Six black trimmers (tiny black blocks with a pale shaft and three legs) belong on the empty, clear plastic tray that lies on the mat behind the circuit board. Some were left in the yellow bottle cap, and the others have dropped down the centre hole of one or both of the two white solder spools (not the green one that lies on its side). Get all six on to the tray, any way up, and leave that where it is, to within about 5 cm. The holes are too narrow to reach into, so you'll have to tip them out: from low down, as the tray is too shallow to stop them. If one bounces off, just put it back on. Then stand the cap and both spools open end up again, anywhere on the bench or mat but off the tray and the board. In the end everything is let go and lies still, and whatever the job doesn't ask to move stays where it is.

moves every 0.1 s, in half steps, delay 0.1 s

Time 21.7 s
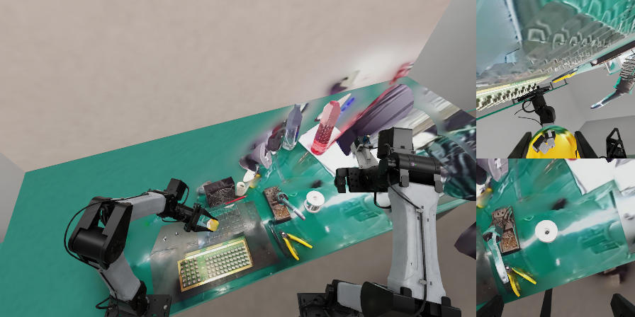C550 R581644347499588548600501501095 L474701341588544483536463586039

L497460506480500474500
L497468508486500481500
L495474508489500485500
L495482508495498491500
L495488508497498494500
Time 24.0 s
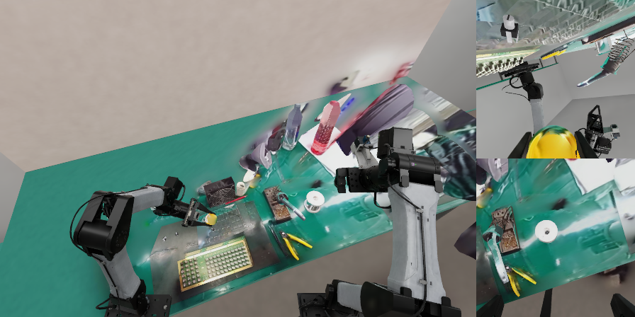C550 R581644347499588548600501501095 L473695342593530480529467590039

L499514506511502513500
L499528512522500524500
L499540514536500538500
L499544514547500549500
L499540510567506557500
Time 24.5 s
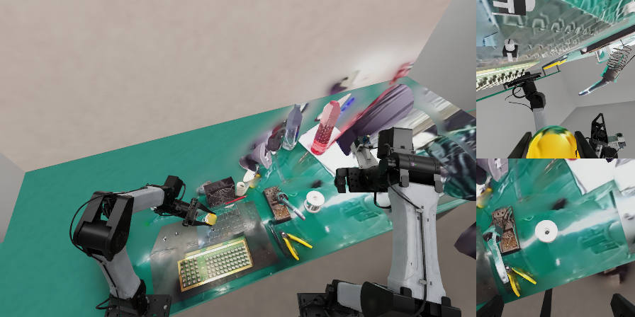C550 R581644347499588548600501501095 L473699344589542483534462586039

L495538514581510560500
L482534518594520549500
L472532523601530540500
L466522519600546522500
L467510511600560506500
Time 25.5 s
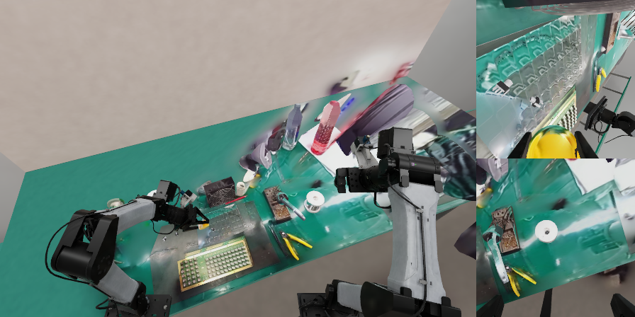C550 R581644347499588548600501501095 L463705344578563503563422494039

L467492505608568484500
L467496505612564487500
L467498507614560487500
L469500507618556489500
L469500511619552492500
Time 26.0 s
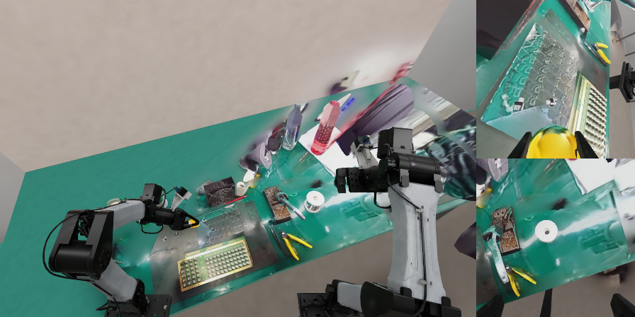C550 R581644347499588548600501501095 L455704346585552509543441432039

L471506511615544493500
L471510509609540495500
L475520508593532497500
L479528506580524500500
L488536503558516502500
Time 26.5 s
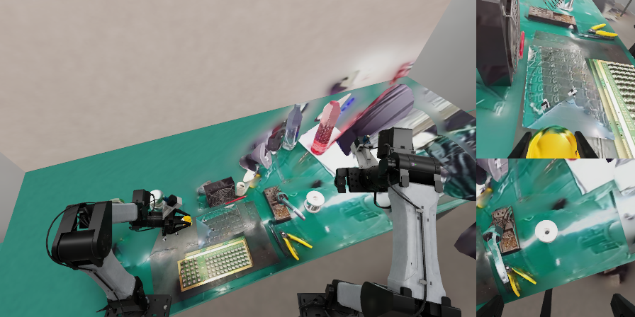C550 R581644347499588548600501501095 L448708348589541518525488404039

L492540499542512502500
L496536502526508503500
L498532500516504502500
L500524498510502501500
L502518496506500501500
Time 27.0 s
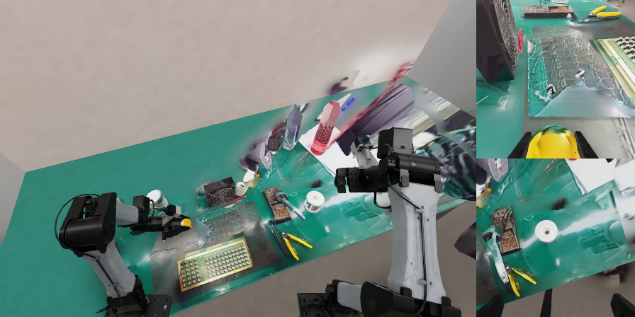C550 R581644347499588548600501501095 L446716348590539519521500402039

L503510492502500500500
L503506490
L503504490
L503504490
L503504490498500500527
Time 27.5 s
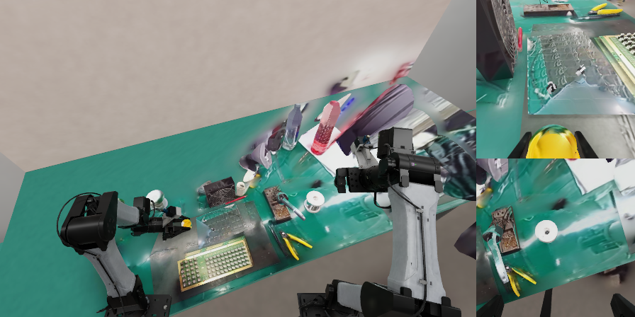C550 R581644347499588548600501501095 L447716348590539520521501402039

L503504490498500500527
L501508488496500502516
L501512486
L501512488
L501510488
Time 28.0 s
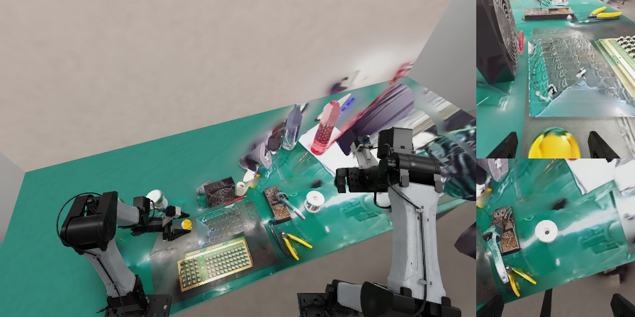C550 R581644347499588548600501501095 L447715349591537520521502402065

L501512488
L501512488
L501512488
L501510488
L501510488
L501510492
L501508494
L501508494
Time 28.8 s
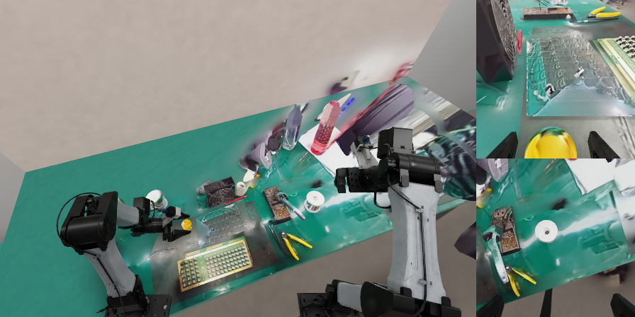C550 R581644347499588548600501501095 L447716348591538520521501402065

L501508494
L501508494
L501508494
L501508494
L501508494
L500506498
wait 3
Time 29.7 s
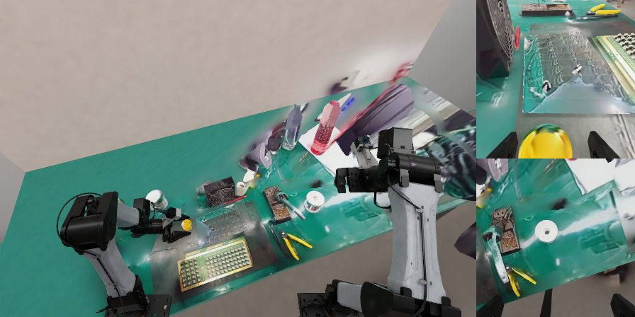C550 R581644347499588548600501501095 L447717347590539519521500402065

L498498498498500502500
L494496495496500504500
L491488493487498507500
L487480493483498508500
L478466496476494520500
L472458495469490529500
L461460486455480548495
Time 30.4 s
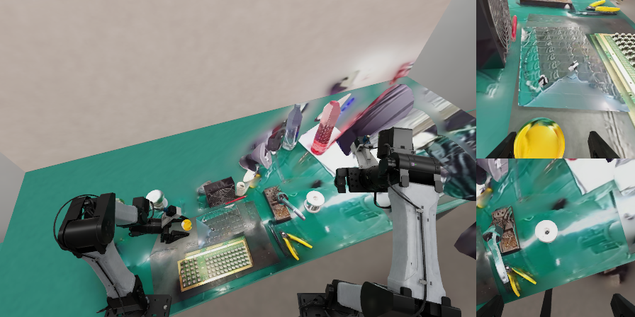C550 R581644347499588548600501501095 L445714346586548516523490403065

L454470477442470561495
L445488466435454572493
L440500460432442578493
L432508455440430581493
L424506458450422581493
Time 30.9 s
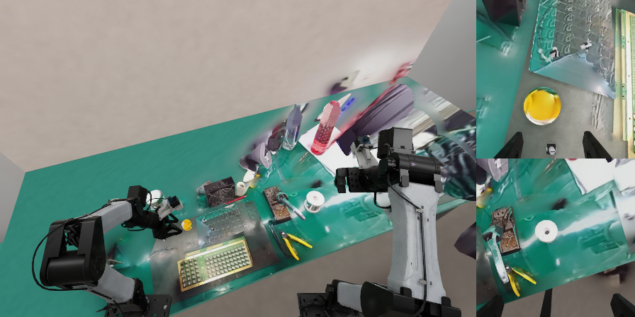C550 R581644347499588548600501501095 L437711341556582511552476418053

L421500466467424575493
L421494470477426568493
L430492475488436557493
L442490480495446548493
L457490488501460534493
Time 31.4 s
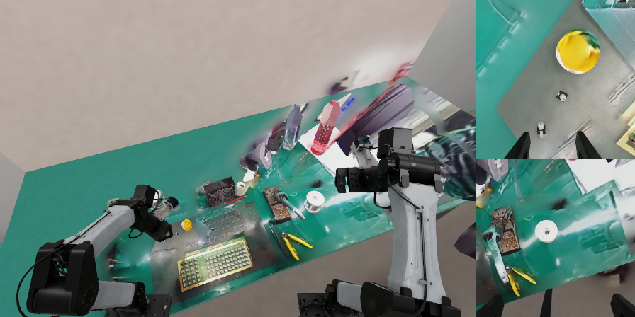C550 R581644347499588548600501501095 L426710336516598512585493448040

L468488497506472525493
L482490504507484513493
L493490507508492505493
L497490506506498503493
L497490506506498503500
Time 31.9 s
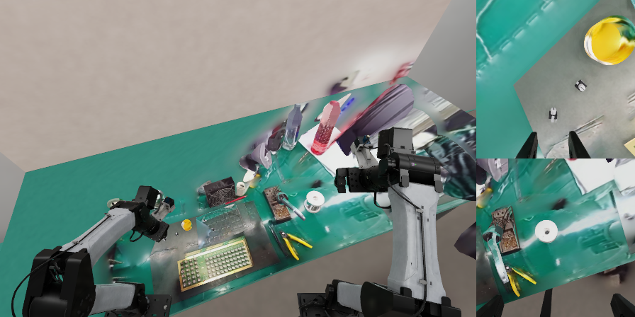C550 R581644347499588548600501501095 L424710335507599513590500457027

L497492506506500503500
L499490506506500503500
L499490506506500503500
L497490506506500503500
L497490506506500503500
L497490506506500503500
L497490506506500503500
L497490506506500503500
L497490506506500503500
L497492506506500503500
L500494504
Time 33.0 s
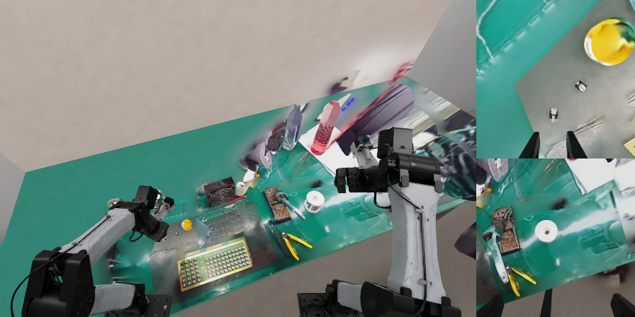C550 R581644347499588548600501501095 L424709336506599514590501457026

L500498504
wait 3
L499504506504498500500
L501506514506498499500
L502514516506498499500
L502520516506500499500
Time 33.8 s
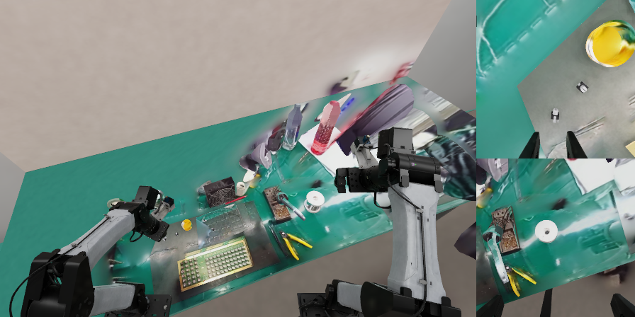C550 R581644347499588548600501501095 L424709336506598516590502457026

L503530512
L503538510
L503538508
L503536510
L503530508
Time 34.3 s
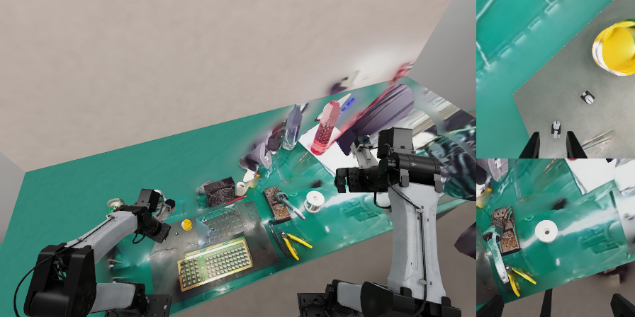C550 R581644347499588548600501501095 L424715337506598517590502457026

L503526508
L504520504500500500500
L502516502
L500512498
L499510494496500500500
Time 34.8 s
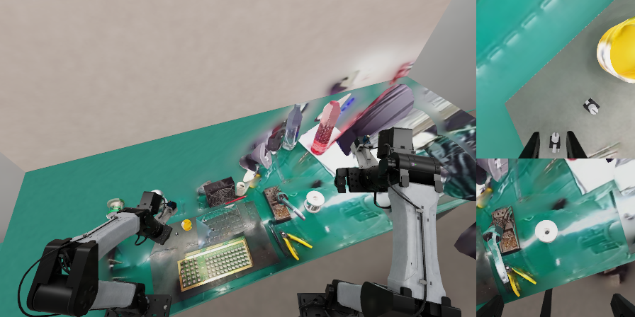C550 R581644347499588548600501501095 L424718337506598517590502457026

L499508494
L500506496
L500506496
L500506496
L500506498496500500495
L500506496496500500495
L500506498498500500492
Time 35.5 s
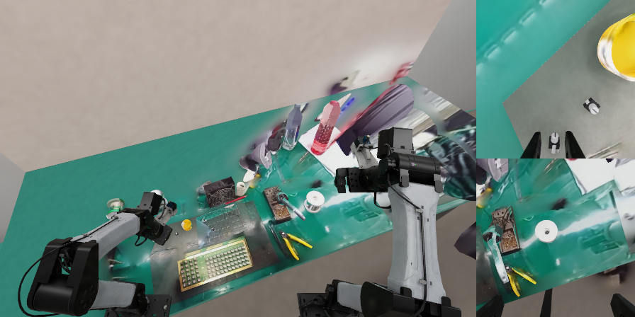C550 R581644347499588548600501501095 L424718336506599516590502457021

L500504498498500500492
L500504498498500500492
L500504498498500500493
L500504498498500500495
L500504498498500500495
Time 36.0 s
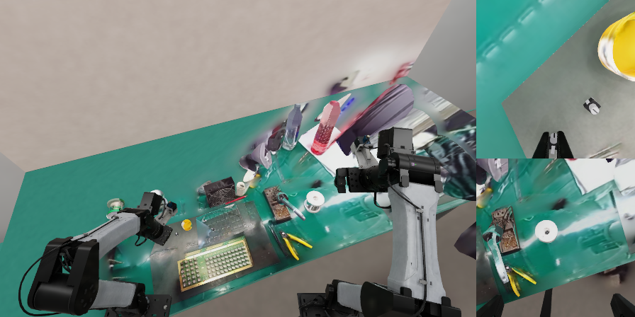C550 R581644347499588548600501501095 L424718336506599516590502457009

L500502498498500500495
L500502498498500500495
L499498492496500500506
L497494486492500501500
L499484486492500501500
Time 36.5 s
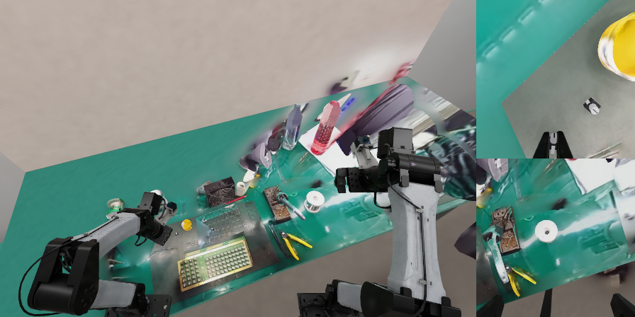C550 R581644347499588548600501501095 L424718336506599516590502457009

L499474486492500501500
L499462492
L500450502
L501452508506500499500
L501458508506500499500
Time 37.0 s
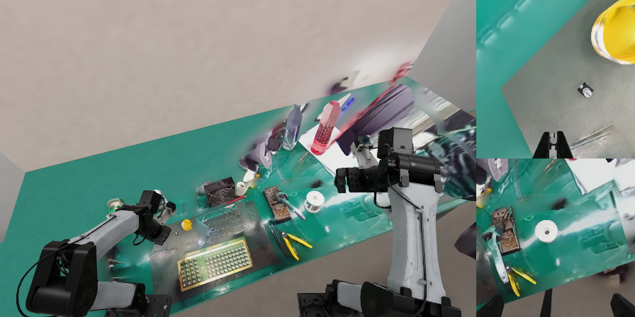C550 R581644347499588548600501501095 L424714334505599512590500457009

L501472510506500499500
L502478516508500499500
L502482518508500499500
L502482518508500499500
L502482518508500499500
L502482516508500499500
L502482516508500499500
L502484516508500499500
L502484516508500499500
L502484516508500499500
L503484514508500499500
L503484514508500499500
L501484514506500499500
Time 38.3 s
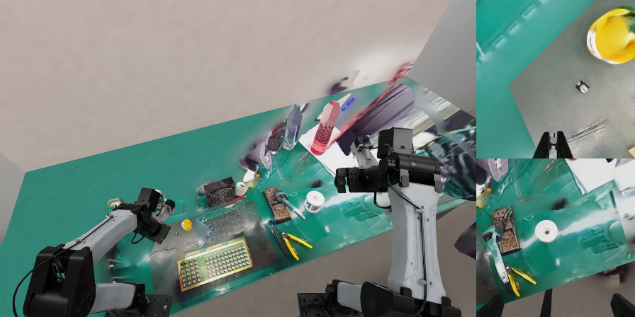C550 R581644347499588548600501501095 L424712335505599513590501457009

L501486512
L501486512
L501490510
L501490508
L501490510
L501490508
L501490508
L501490508
L501490508
L501490510
L501490508
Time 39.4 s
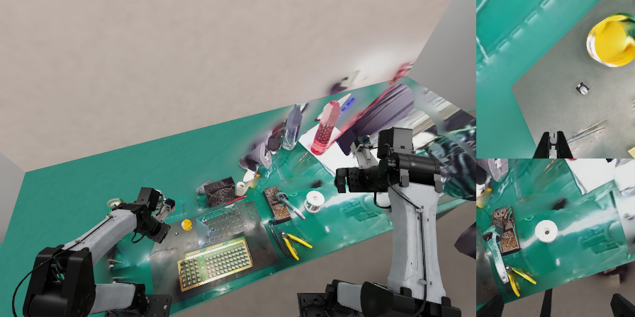C550 R581644347499588548600501501095 L424711335505599514590501457009

L501492506
L502494504
L502494504
L500494504
L508494503500502500500
L518492502498506502500
L541486508496514502500
L561486514496522502500
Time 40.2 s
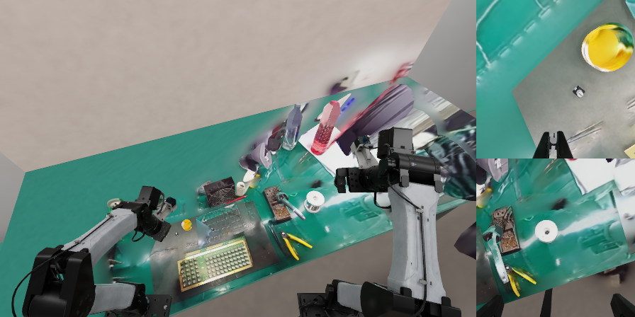C550 R581644347499588548600501501095 L427709337506599515589501454009

L592486523498532502500
L614486527502538502500
L632492525506540499500
L636500523508540497500
L616522509504532498500
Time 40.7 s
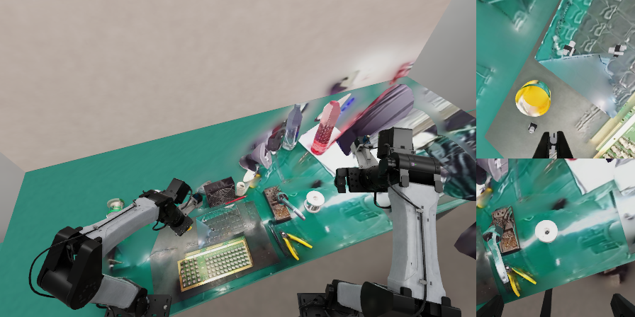C550 R581644347499588548600501501095 L451706341511598514572502430009

L596538505504526498500
L562548502502516500500
L540550502502510500500
L520546506
L506544503
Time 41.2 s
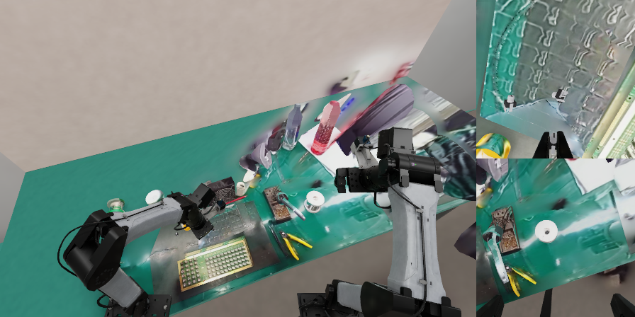C550 R581644347499588548600501501095 L465713341514598513561502421009

L496538498500500502500
L493532493498500504500
L493524491495500506500
L489520489495500506500
L489520487495500506500
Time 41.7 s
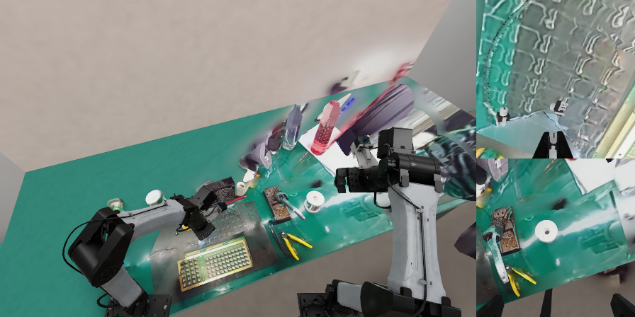C550 R581644347499588548600501501095 L465716341514598513561502421009

L489518489495500506500
L489518489495500506514
L489518489495500506511
L489518489495500506507
L489518489495500506500
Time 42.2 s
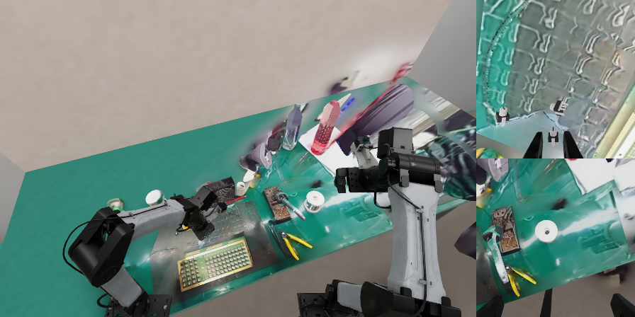C550 R581644347499588548600501501095 L465716341513598513561502421020

L491518489495500506500
L493512493
L498506496
hold
hold
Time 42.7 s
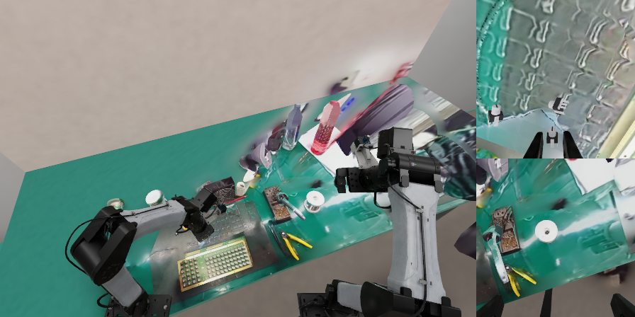C550 R581644347499588548600501501095 L464718339511599511561502421020

hold
L495496493496502502500
L489488487494506503500
L481474486492510503500
L477460490492516501500
L462442500496526496500
L445428513501534492500
L422436516503542490500
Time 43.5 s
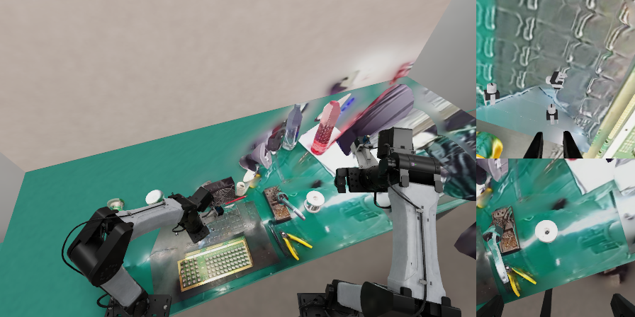C550 R581644347499588548600501501095 L457714337509599505555499416020

L410450515503548490500
L413470510503548490505
L421482504505544490505
L444490501505536492500
L462492498505526492500
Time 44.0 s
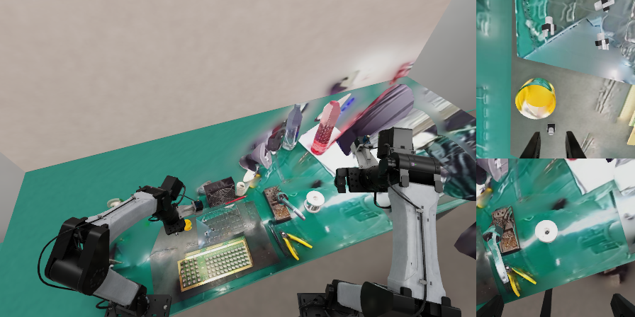C550 R581644347499588548600501501095 L438710341512599505539500408024

L484490502505518494500
L494490501505510494500
L500488502505506494500
L502488502505504494500
L502488502505502494500
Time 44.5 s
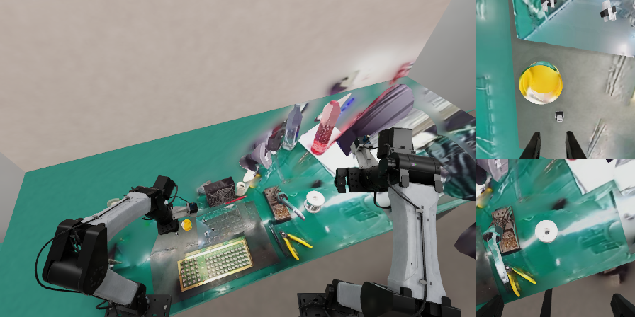C550 R581644347499588548600501501095 L435710342512599504534500406024

L502488502505502494500
L502488502505502494500
L502486502505502494500
L504486502505502494500
L504486502505502494500
L502486502505502494500
L502486502505502494500
L504486502505502494500
L504488502505502494500
L502488502505502494500
L502488502505502494500
L504488502505502494500
L504486504505502494500
L504486504505502494500
L504486504505502494500
L504486504505502494500
L504486504505502494500
L504488504505502494500
L504490502
L502496500
hold
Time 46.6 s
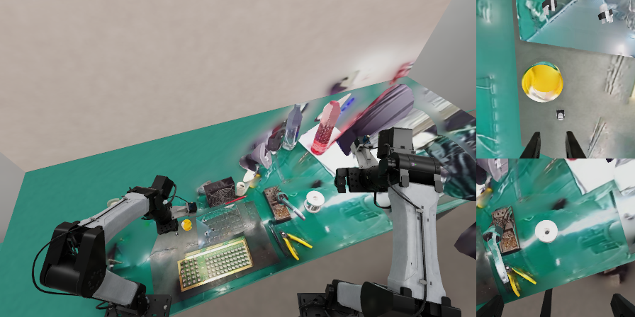C550 R581644347499588548600501501095 L435709342513599506533501406024

hold
L503502506502500498500
L505506511504500496500
L507514511506498497500
L507524507
L506532503
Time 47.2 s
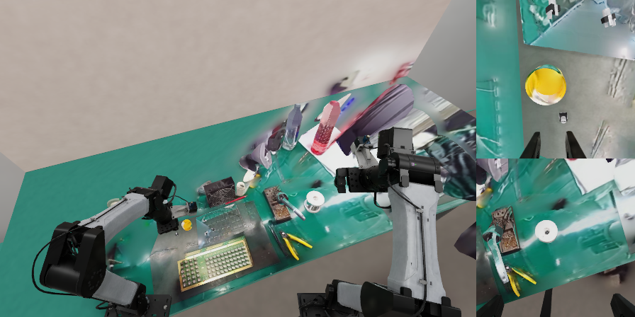C550 R581644347499588548600501501095 L435710343514599508533503406024

L508536503
L508538503
L506540501
L504538500498500500500
L504534500
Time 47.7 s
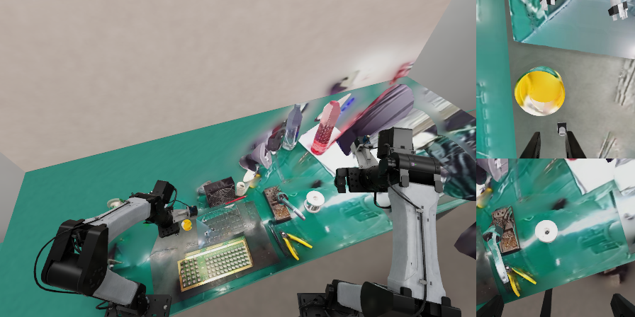C550 R581644347499588548600501501095 L435715342515599509533504406024

L504526498
L505520494496500500500
L503516492494500499500
L503514490492500501500
L503514490492500501500
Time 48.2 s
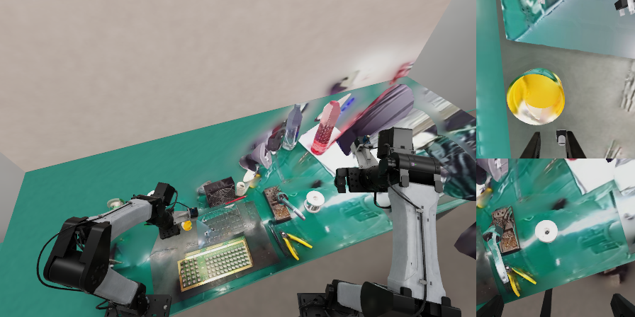C550 R581644347499588548600501501095 L435717342515599509533503406024

L503512492494500501500
L503510494
L503510494
L503510494496500500495
L503510494496500500495
L503510494496500500492
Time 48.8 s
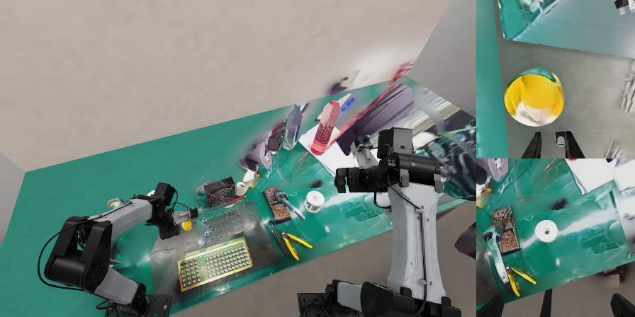C550 R581644347499588548600501501095 L435718342515599508533503406020

L505510494496500500492
L505510494496500500492
L503510494496498502494
L503510494496500502495
L503510494496500502495
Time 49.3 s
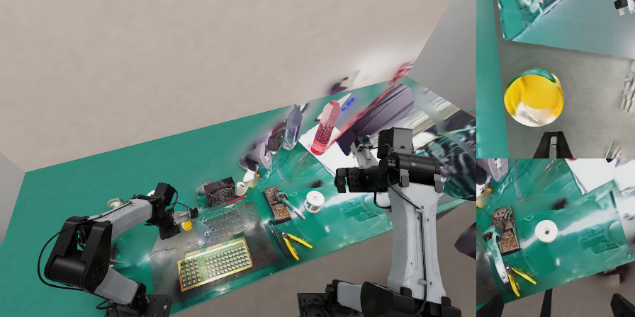C550 R581644347499588548600501501095 L435718342515599508533503406006

L503510494496498502495
L503510494496498502495
L503510494
L503510494496500502506
L501504488492500501500
L500498482490500501500
L500488480490500503500
L500478480488500503500
L500466484490500501500
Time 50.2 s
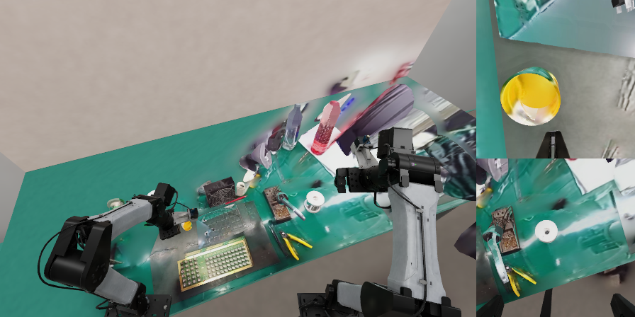C550 R581644347499588548600501501095 L435717340514599505533500406005

L501456494
L502456500500498500500
L502458504
L503470508504498498500
L505478513506498499500
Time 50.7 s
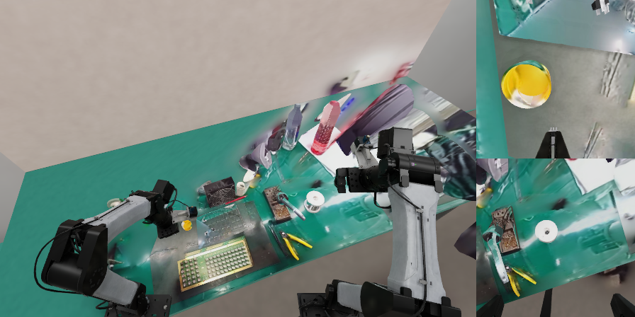C550 R581644347499588548600501501095 L435712339514599503533498406005

L505484513506498499500
L505484511506500499500
L505484511506500499500
L505484511506500499500
L505486511506500499500
L505486511
L505486511
L505486511
L505486511
L503488510
L503490508
L501494506
